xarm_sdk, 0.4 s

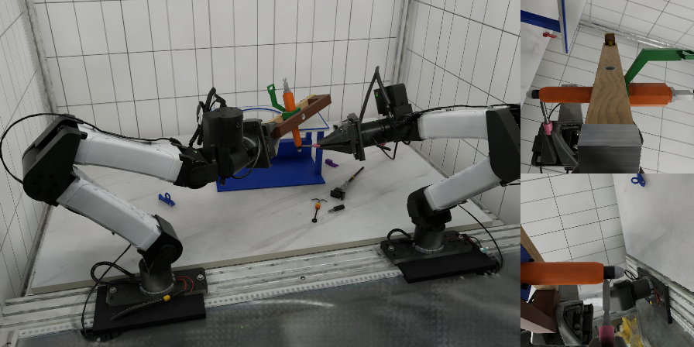R 183 -104 205, 19 96 -22, -19 -18 -96, 8. L 157 24 264, 71 -70 -1, 20 18 96, 24. Camera -759 259 685, 85 -19 -49, -22 -98 0
right.set_servo_cartesian([183.4, -103.8, 205.5, -102.9, 8.7, -13.3])
right.set_gripper_position(72)
left.set_servo_cartesian([156.6, 23.7, 263.8, 90.9, 15.4, 45.7])
left.set_gripper_position(224)

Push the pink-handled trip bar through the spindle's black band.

right.set_servo_cartesian([187.8, -98.8, 203.4, -102.4, 9.1, -11.8])
right.set_gripper_position(0)
left.set_gripper_position(0)
